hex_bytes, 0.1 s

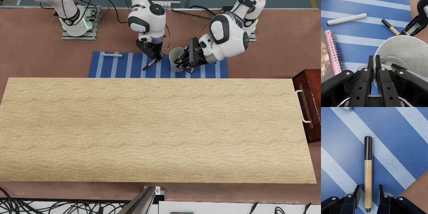R -42 1011 658, -8 99 -8, -69 0 72, 36. L 91 887 536, -71 69 10, 1 -14 99, 7. Camera 1034, -1 95 32, 100 1 0

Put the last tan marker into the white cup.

800800800800800800971800800800800800800FF4
